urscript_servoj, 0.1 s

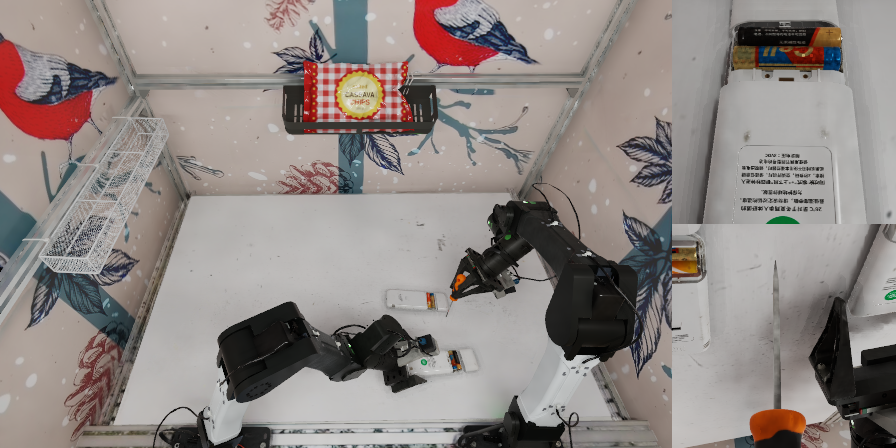R joints -2 108 87 -86 -36 80, 294 -219 141, -22 60 -77, -98 -10 20, 23. L joints -63 113 47 27 17 14, 167 -127 17, 8 -79 -61, -100 -9 -1, 79. Camera -126 70 885, 64 -1 -77, -1 -100 0
servoj([-0.0323, 1.8848, 1.5199, -1.5022, -0.6228, 1.4012]) # right
rq_move(191) # right
servoj([-1.0926, 1.9762, 0.8261, 0.4698, 0.3051, 0.2458]) # left
rq_move(38) # left

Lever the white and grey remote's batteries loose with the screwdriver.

servoj([0.0025, 1.9400, 1.6460, -1.4064, -0.6609, 1.6039]) # right
rq_move(222) # right
servoj([-1.0942, 1.9747, 0.8209, 0.4722, 0.3184, 0.2261]) # left
rq_move(36) # left
